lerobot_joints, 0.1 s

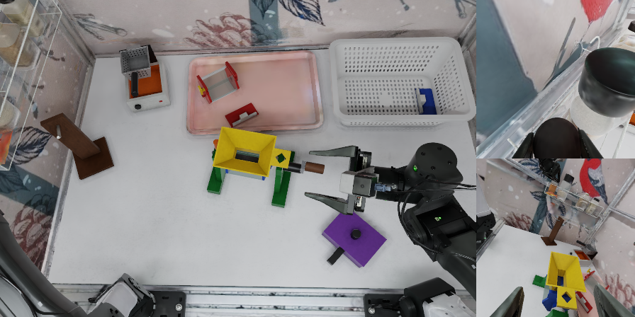R joints 19 57 34 15 -61 -33, 219 -75 301, 18 98 -6, 89 -13 43, 70. L joints 46 68 84 -40 6 2, 269 546 406, 72 57 -41, 62 -78 1, 41. Camera -11 7 905, 40 8 -91, 2 -100 -8
{"right_j1.pos": 19.5, "right_j2.pos": 56.7, "right_j3.pos": 34.5, "right_j4.pos": 15.3, "right_j5.pos": -60.6, "right_j6.pos": -32.6, "right_grip.pos": 74, "left_j1.pos": 45.6, "left_j2.pos": 67.8, "left_j3.pos": 84.0, "left_j4.pos": -39.9, "left_j5.pos": 6.0, "left_j6.pos": 2.1, "left_grip.pos": 44}

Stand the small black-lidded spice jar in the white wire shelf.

{"right_j1.pos": 18.0, "right_j2.pos": 57.1, "right_j3.pos": 36.1, "right_j4.pos": 11.1, "right_j5.pos": -58.0, "right_j6.pos": -32.2, "right_grip.pos": 75, "left_j1.pos": 45.6, "left_j2.pos": 67.8, "left_j3.pos": 83.4, "left_j4.pos": -40.0, "left_j5.pos": 5.9, "left_j6.pos": 2.1, "left_grip.pos": 62}
